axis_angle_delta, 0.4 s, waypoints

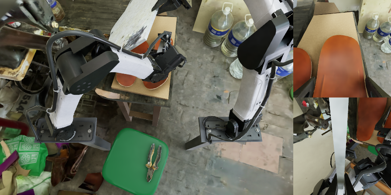R 318 -24 280, -16 72 -68, -33 -68 -65, 9. L 333 -59 21, 80 -11 -59, -18 -98 -6, 82. Camera -117 2 716, 34 1 -94, 0 -100 -1

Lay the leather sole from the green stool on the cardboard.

right position: 0.1 1.3 0.4; rotation: 0.93 0.33 0.16 3.1; gripper: 0.0
left position: -0.1 0.1 -0.7; rotation: 0.89 0.46 0.03 0.8; gripper: 4.2
